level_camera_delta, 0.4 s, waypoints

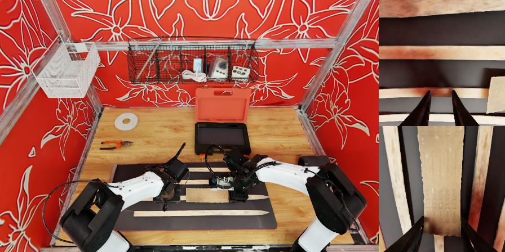R 161 849 353, -22 98 1, 3 0 100, 58. L -93 855 343, -2 98 19, 100 2 0, 37. Camera 875, -1 76 65, 100 1 0

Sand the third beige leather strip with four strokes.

R562503493500497499484 L500506500500500501501
